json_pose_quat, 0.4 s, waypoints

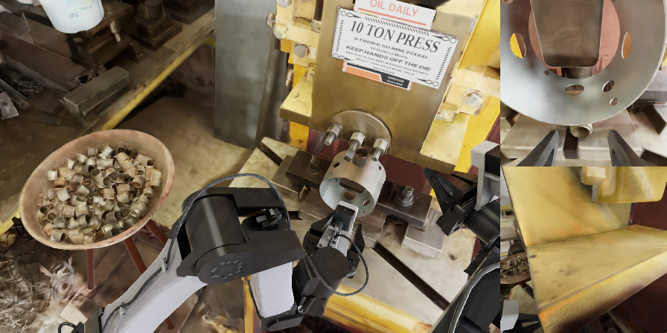R 444 -157 226, 52 86 0, 86 -52 -2, 0. L 407 -51 55, 99 0 -12, -1 -100 -1, 51. Camera -87 -100 757, 59 30 -76, 45 -89 0
{"right": {"position": [0.444, -0.157, 0.226], "rotation": [0.352, -0.620, -0.343, -0.612], "gripper": 0.000}, "left": {"position": [0.407, -0.051, 0.055], "rotation": [0.000, -0.749, 0.004, -0.663], "gripper": 0.051}}

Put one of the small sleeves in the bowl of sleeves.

{"right": {"position": [0.444, -0.157, 0.225], "rotation": [0.352, -0.619, -0.343, -0.612]}, "left": {"position": [0.429, -0.049, 0.044], "rotation": [0.002, -0.749, 0.004, -0.662], "gripper": 0.050}}
